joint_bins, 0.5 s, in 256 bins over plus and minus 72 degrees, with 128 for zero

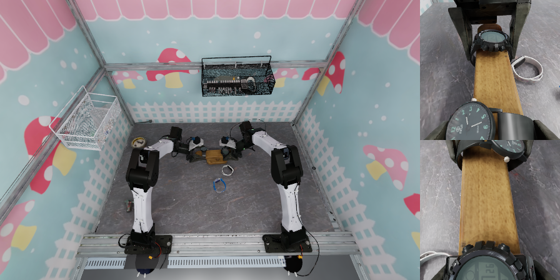R joints 16 131 104 -48 -46 -69, 436 -54 67, -3 74 -67, 100 3 -2, 70. L joints -11 125 87 -25 63 63, 432 72 86, 3 -91 -41, -100 -2 -3, 74. Camera -112 34 888, 62 0 -78, -1 -100 0

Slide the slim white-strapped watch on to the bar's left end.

128 128 128 127 128 128 163 126 127 125 135 126 127 171
